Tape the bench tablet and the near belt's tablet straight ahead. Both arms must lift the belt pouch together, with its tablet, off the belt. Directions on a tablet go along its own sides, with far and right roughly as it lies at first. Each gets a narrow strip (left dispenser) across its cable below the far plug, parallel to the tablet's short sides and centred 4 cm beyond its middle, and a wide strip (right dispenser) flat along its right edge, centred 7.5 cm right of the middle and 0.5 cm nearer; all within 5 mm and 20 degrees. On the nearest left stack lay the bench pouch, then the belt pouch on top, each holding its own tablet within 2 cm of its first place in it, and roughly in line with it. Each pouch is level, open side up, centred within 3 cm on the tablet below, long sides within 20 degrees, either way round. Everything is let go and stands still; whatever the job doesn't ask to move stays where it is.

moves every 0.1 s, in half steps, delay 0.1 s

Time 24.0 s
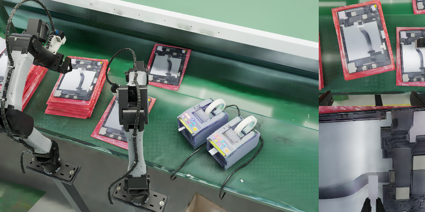C554 R467794461477597509536500593008 L403726463516589543593501465093

R496516499
R498510502
R500506502
R500506500
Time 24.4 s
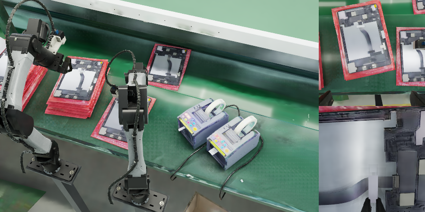C554 R466796461477597509535500594008 L403726463516589543593501465093

R500506500
R500506498
R500504498
R500504498
R500506498
R500506498
R500504500
R500504500
R500504498
R500504500500504500514
R500504498500504500512
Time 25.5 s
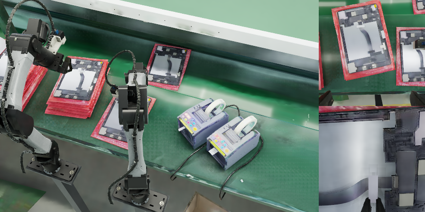C554 R466796461477597510535499594011 L403726463516589543593501465093

R500504498500504500506
R500504500
R500504500
R500504500
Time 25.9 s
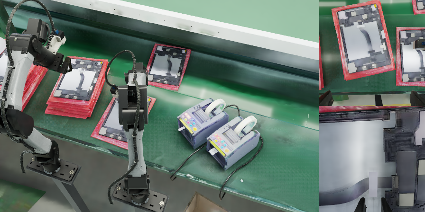C554 R466796461477597510535499594020 L403726463516589543593501465093

R500504500
R500504500
R500504500
R500504498
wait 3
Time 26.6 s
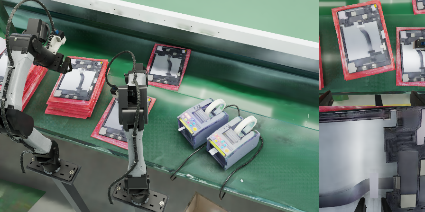C554 R466797461476597510536500593020 L403726463516589543593501465093

hold
R503472496500504498500
R504444491498508498500
R517434487506522499500
R528424492516534499500
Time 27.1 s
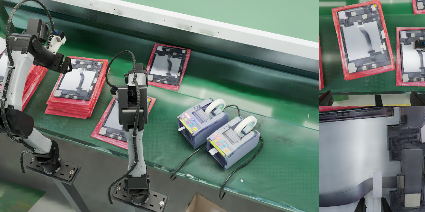C554 R466796459477597508539502592020 L403726463516589543593501465093

R542432476523546499500
R552450464521552498500
R563468454517558497500
R565472454515558497500
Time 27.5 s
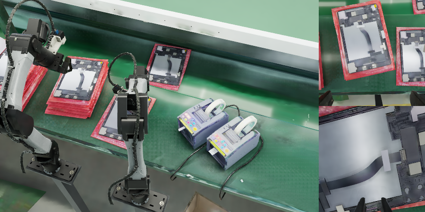C554 R469789451478596516556499583020 L403726463516589543593501465093

R563472454517558497500
R563470454517556495500
R563472452517556495500
R563474452515556495500
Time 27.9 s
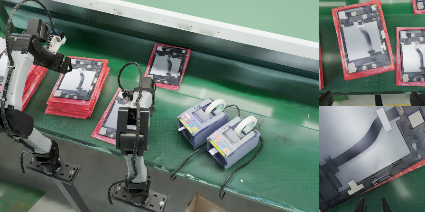C554 R477788440483595524576497565020 L403726463516589543593501465093

R565476452515556495500
R567478453515554495500
R569480453515554495500
R569480451513554495500
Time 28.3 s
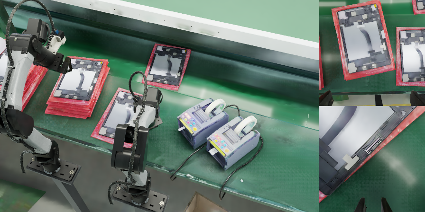C554 R484786429490594532591496542020 L403726463516589543593501465093

R569480453513554495500
R569480453513552495500
R571482452511552494500
R572482450511552494500
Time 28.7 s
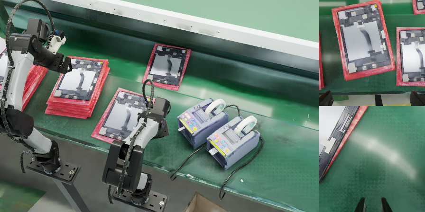C554 R493785421499592538599495516020 L403726463516589543593501465093

R572484450509552494500
R572484450509550494500
R572486450509550494500
R572486448509550496500
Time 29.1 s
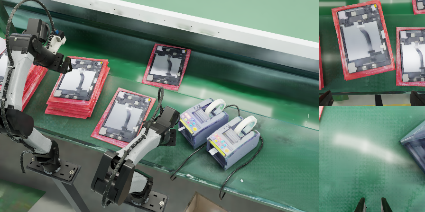C554 R503783413509591542599495489020 L403726463516589543593501465093

R570484447509550496500
R570482449511550496500
R566482450511550494500
R566484450513550495500
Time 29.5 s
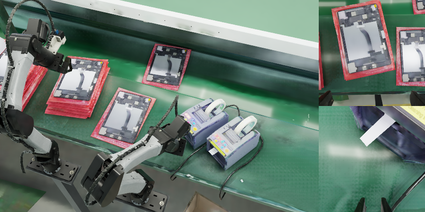C554 R514782404521589540592495462020 L403726463516589543593501465093

R568482451513550495500
R573480452513550495500
R575478454514548493500
R570476459512544490500
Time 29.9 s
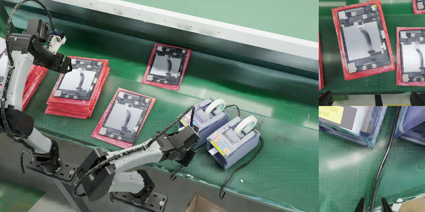C554 R523782395530588536578499438020 L403726463516589543593501465093

R559474471510534490500
R557472483509526488500
R557470490509522488500
R559468492507520485500
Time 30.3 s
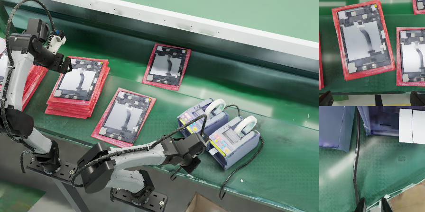C554 R529783389535588532566501425020 L403726463516589543593501465093

R558462496508518483500
R553462503506512483500
R549464508503506484500
R547466510503504486500
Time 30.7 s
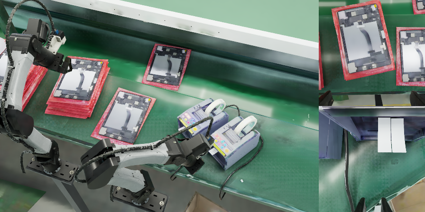C554 R533783389536588531561503421020 L403726463516589543593501465093

R545468511500502488500
R544468513500502488500
R539468510501502486500
R533468507501502486500
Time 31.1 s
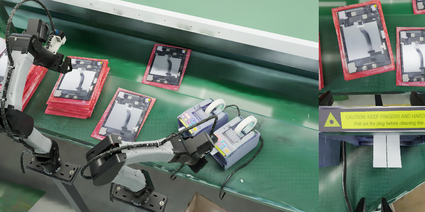C554 R536783390535588531561504421020 L403726463516589543593501465093

R530468504501502484500
R530468502501502484500
R528470502501502486500
R528470502501502486500
R528470502501502486500
R528470502501502486500
R528470502501502486500
R524474501501502486500
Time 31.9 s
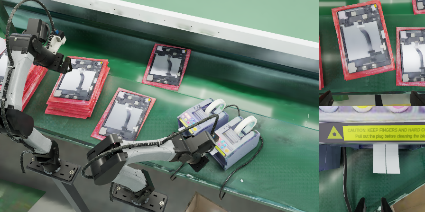C554 R537781391536588531561503421020 L403726463516589543593501465093

R516484499500502490500
R509492498499502494500
R507494497
R505494497
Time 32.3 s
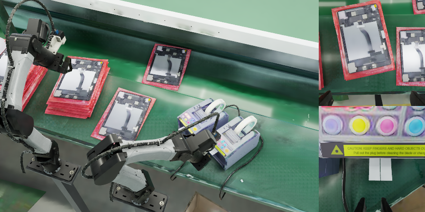C554 R539780391539586532561502421020 L403726463516589543593501465093

R505494497
R505494497
R505494497
R504494499
R504494499
R504494499
R502494498
R502494498
R502496498
R502496498
R502496498
R502496500
R502496500
R502496500
R502496498
R502496498
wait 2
R507494506
R514492511
R521492515
R521496517
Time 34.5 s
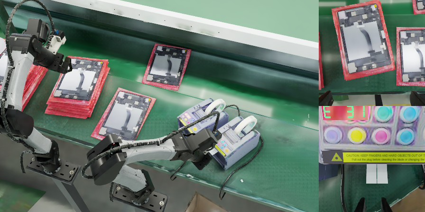C554 R541778392542585531560500420020 L403726463516589543593501465093

R519502516
R519500516
R514502511
R507504508
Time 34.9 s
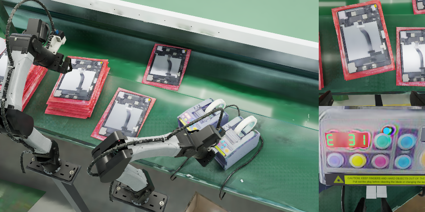C554 R544777394542585531560500420020 L403726463516589543593501465093

R502506502
R500508502
R500508502
R500508502
R500508502
R500508502
R498508502
